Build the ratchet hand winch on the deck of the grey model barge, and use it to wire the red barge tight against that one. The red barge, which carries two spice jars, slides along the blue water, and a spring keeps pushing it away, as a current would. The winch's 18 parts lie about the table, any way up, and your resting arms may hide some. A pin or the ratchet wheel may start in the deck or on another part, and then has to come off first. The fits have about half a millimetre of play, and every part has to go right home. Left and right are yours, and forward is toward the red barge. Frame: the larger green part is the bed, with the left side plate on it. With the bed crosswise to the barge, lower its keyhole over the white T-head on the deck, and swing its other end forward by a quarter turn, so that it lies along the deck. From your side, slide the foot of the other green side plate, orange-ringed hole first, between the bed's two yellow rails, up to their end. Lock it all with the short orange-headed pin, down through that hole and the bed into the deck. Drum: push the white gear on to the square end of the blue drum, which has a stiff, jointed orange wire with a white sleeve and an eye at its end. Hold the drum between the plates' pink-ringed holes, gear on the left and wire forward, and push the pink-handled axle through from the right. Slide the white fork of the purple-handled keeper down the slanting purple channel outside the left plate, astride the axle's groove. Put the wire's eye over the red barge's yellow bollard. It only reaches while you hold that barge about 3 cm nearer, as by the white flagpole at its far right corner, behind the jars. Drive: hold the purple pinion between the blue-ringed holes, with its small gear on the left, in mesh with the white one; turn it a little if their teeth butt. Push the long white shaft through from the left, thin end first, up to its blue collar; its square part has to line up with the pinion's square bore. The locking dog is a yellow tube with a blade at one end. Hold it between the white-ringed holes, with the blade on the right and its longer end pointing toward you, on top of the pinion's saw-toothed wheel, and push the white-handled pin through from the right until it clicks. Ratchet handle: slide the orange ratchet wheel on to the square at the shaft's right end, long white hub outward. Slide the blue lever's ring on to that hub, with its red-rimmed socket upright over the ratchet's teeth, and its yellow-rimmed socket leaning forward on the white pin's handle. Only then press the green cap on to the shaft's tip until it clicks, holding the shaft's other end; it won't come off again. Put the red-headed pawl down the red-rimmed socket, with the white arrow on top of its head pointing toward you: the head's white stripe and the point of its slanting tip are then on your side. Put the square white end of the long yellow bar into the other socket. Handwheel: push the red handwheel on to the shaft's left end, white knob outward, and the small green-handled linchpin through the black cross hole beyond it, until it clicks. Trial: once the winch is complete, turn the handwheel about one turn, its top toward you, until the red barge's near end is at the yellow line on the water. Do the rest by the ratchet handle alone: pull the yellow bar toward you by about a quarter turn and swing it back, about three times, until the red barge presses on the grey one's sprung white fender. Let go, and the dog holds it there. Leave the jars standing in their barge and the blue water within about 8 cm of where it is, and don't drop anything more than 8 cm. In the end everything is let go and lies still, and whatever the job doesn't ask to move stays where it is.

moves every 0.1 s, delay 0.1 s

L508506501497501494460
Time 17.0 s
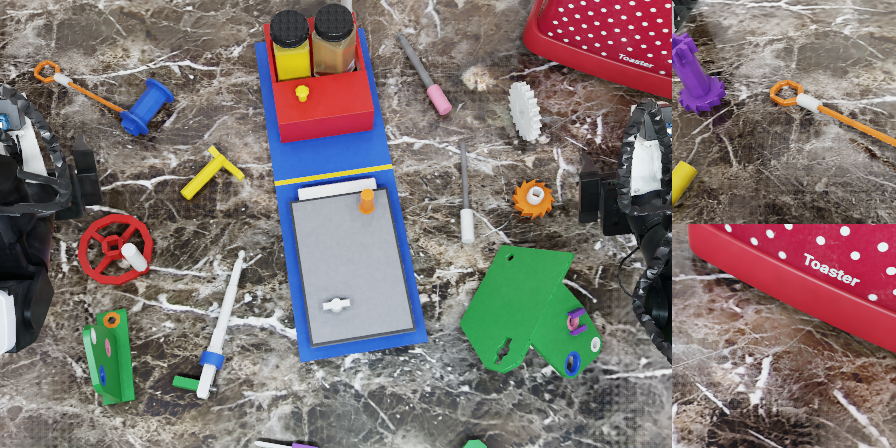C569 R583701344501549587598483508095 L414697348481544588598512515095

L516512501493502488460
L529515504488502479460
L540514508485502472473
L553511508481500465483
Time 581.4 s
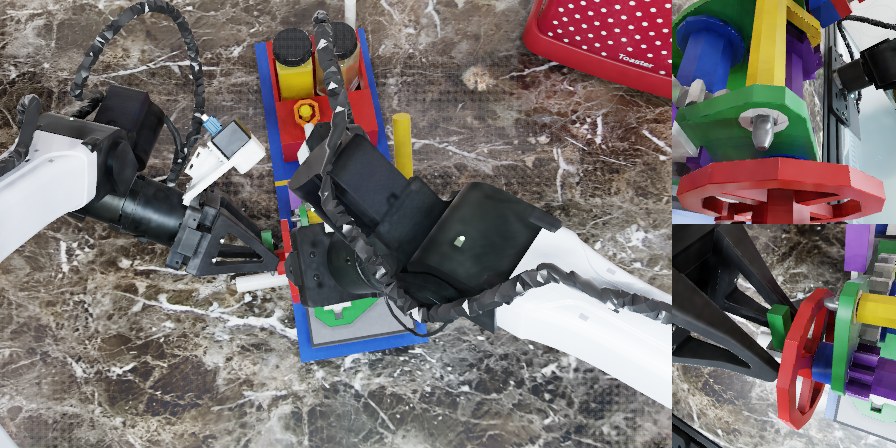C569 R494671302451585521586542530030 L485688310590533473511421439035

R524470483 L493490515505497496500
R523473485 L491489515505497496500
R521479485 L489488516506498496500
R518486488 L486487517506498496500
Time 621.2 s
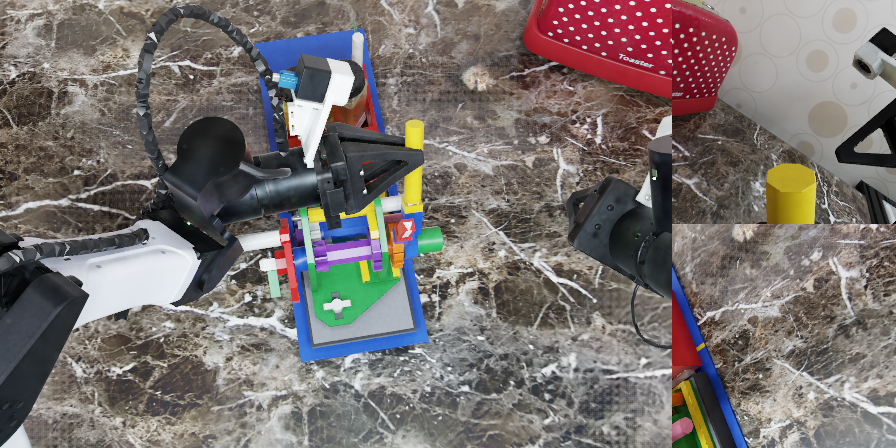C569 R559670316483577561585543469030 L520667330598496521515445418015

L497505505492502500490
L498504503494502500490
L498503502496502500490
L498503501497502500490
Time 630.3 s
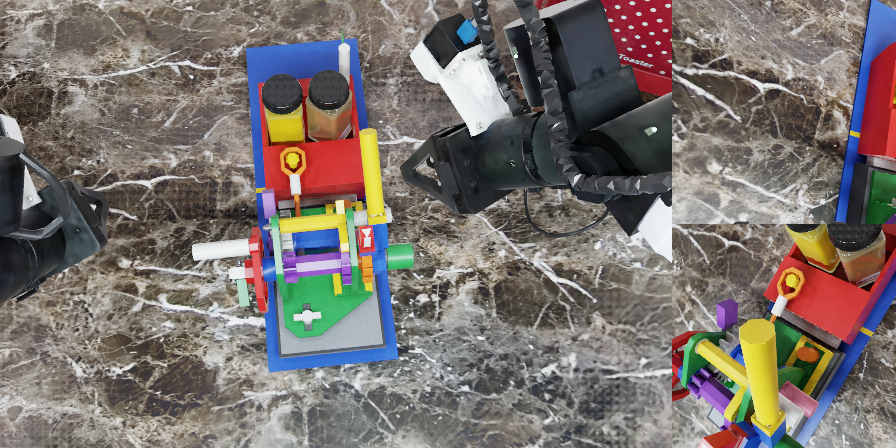C569 R521661322441576528574537556030 L441672317514579560587461529033

R577514499514526483500
R576516496514526482500
R573516497512526483500
R561515497510522485500
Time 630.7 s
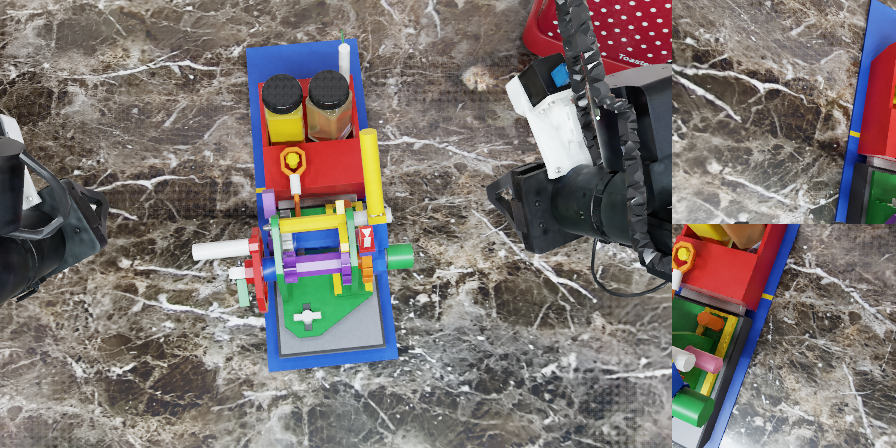C569 R542665318461579547589520541030 L441672317514579560587461529033

R553514498509519487500
R539511499507515490500
R531509499506512493500
R520505501504508495500
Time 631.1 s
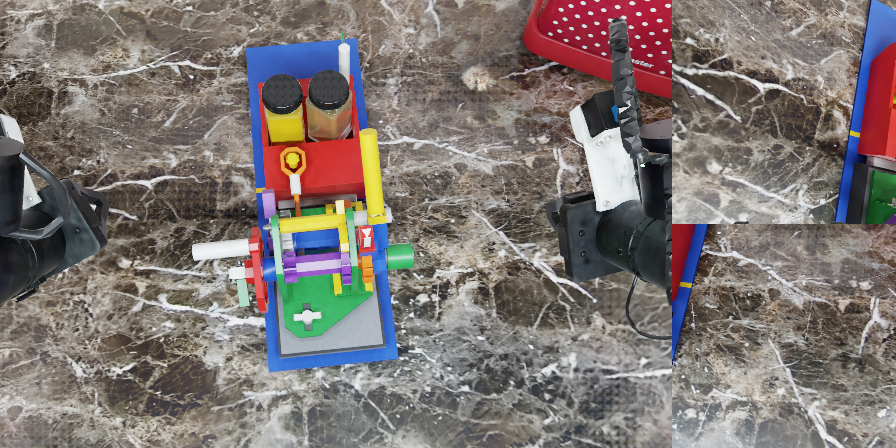C569 R555669315477579556596509528030 L441672317514579560587461529033

R515503503504506496500
R511502503503505497500
R509502503503504498500
R509502503503504498500
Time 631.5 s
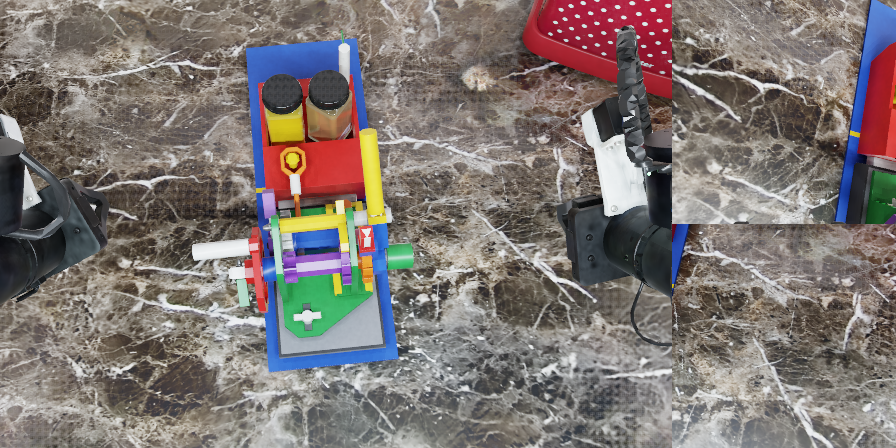C569 R557670315480579558597506525030 L441672317514579560587461529033

R509502503503504498500
R508502502502503498500
R505500502502502499500
R502500502
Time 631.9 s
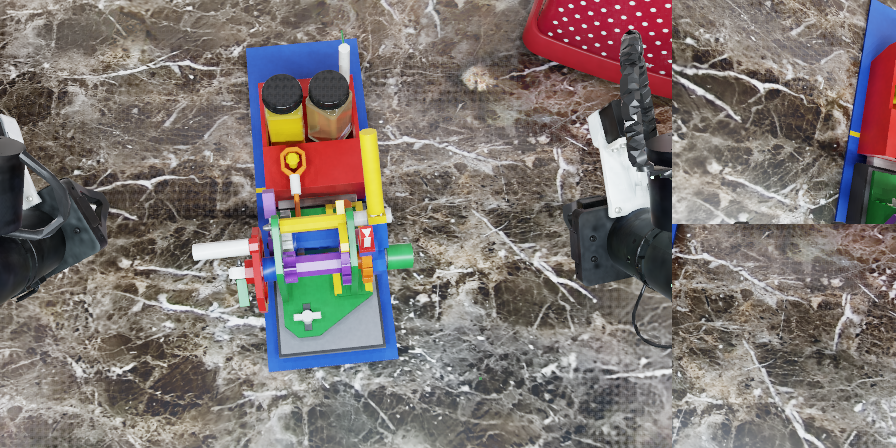C569 R559670315482578560597505523030 L441672317514579560587461529033

hold
hold
hold
hold
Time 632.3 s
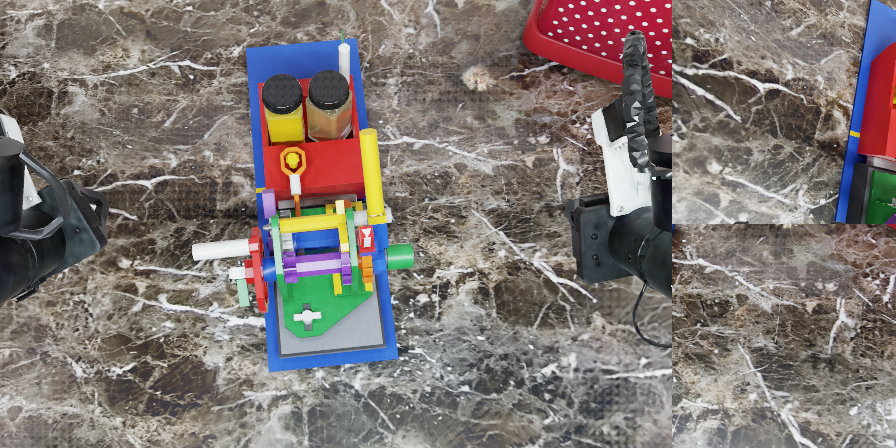C569 R559670316483578561597504522030 L441672317514579560587461529033

hold
hold
hold
hold
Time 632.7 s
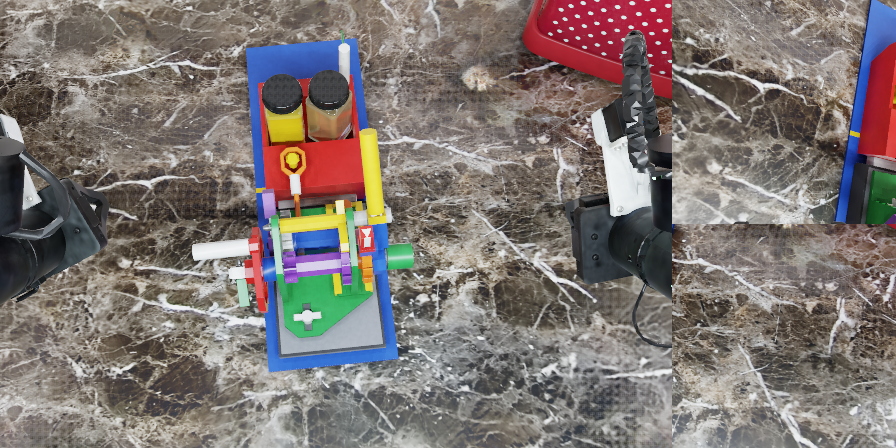C569 R559670316483578561597504522030 L441672317514579560587461529033

hold
hold
hold
hold
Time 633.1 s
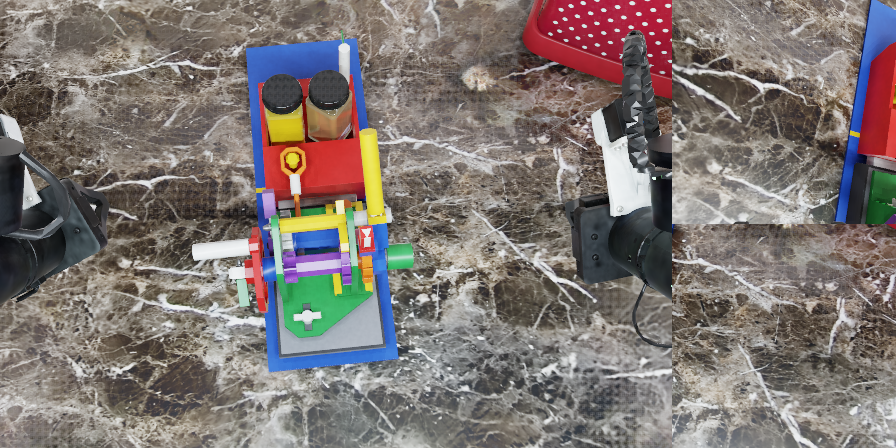C569 R559670316483578561597504522030 L441672317514579560587461529033

hold
hold
hold
hold
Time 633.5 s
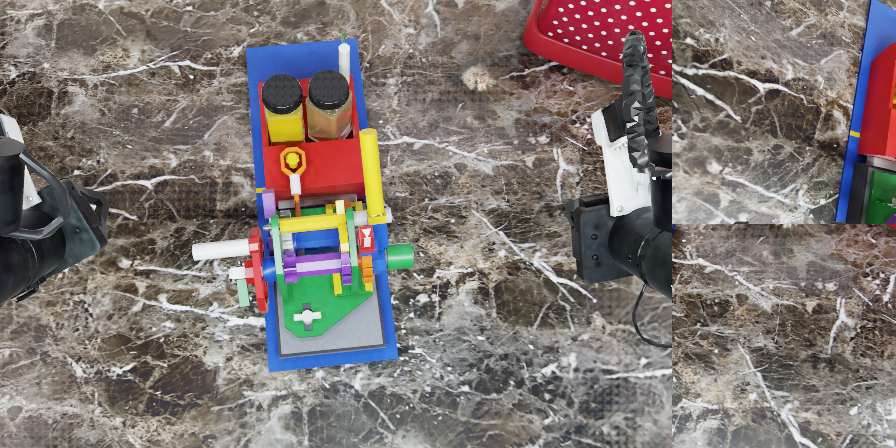C569 R559670316483578561597504522030 L441672317514579560587461529033

done
